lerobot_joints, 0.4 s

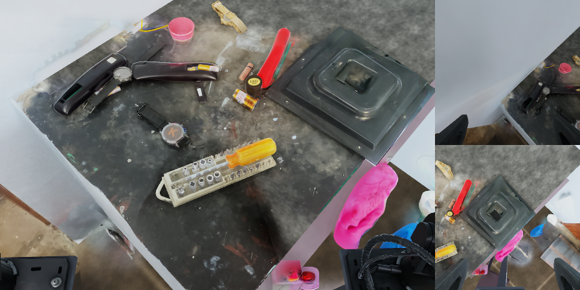R joints -13 77 99 -83 -7 -10, 278 -355 323, 49 1 -87, -1 -100 -1, 94. L joints 18 52 64 -49 15 10, 274 355 311, 82 0 -57, 0 -100 1, 94. Camera -85 -1 569, 50 -3 -87, -3 -100 2
{"right_j1.pos": -13.1, "right_j2.pos": 77.2, "right_j3.pos": 98.9, "right_j4.pos": -83.4, "right_j5.pos": -6.7, "right_j6.pos": -10.5, "right_grip.pos": 100, "left_j1.pos": 18.3, "left_j2.pos": 52.1, "left_j3.pos": 64.4, "left_j4.pos": -48.6, "left_j5.pos": 15.1, "left_j6.pos": 10.4, "left_grip.pos": 100}

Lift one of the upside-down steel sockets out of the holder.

{"right_j1.pos": -12.9, "right_j2.pos": 77.8, "right_j3.pos": 99.2, "right_j4.pos": -84.7, "right_j5.pos": -8.3, "right_j6.pos": -18.4, "right_grip.pos": 36, "left_j1.pos": 21.7, "left_j2.pos": 53.3, "left_j3.pos": 64.8, "left_j4.pos": -51.1, "left_j5.pos": 23.2, "left_j6.pos": 18.7, "left_grip.pos": 35}
